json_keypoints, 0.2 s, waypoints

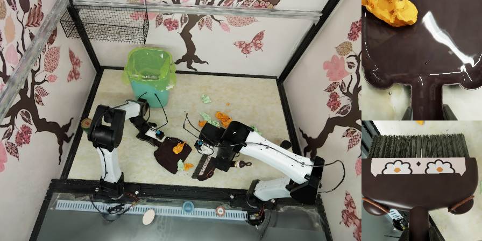R 95 -133 196, -3 -3 -100, 90 -43 -1, 21. L 254 161 21, -29 -48 -83, -86 51 1, 29. Camera -177 28 983, 51 1 -86, 5 -100 2
{"right": {"points": [98.6, -129.9, 315.6, 76.6, -124.2, 196.0, 114.1, -141.9, 195.4]}, "left": {"points": [288.3, 218.4, 120.7, 232.6, 173.8, 21.2, 274.9, 148.7, 20.9]}}

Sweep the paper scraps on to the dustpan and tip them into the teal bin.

{"right": {"points": [108.5, -101.4, 276.7, 86.5, -114.1, 159.0, 103.9, -123.9, 158.5]}, "left": {"points": [289.0, 219.0, 117.0, 245.9, 166.2, 17.7, 263.1, 156.0, 17.7]}}
